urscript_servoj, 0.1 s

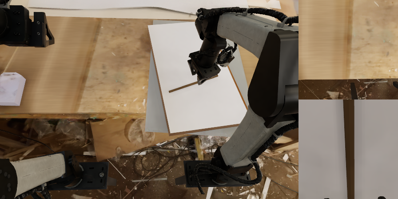R joints 6 105 78 -65 0 76, 326 -196 90, -2 0 -100, -94 -35 2, 44. L joints 12 76 99 -84 7 12, 270 270 328, 49 -1 -87, -2 -100 0, 94. Camera -41 4 618, 46 -3 -89, -2 -100 2
servoj([0.1075, 1.8253, 1.3674, -1.1334, -0.0009, 1.3199]) # right
rq_move(135) # right
servoj([0.2145, 1.3246, 1.7242, -1.4712, 0.1141, 0.2041]) # left
rq_move(0) # left

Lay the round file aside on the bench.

servoj([0.1211, 1.8270, 1.3127, -1.0663, -0.0023, 1.3325]) # right
rq_move(137) # right
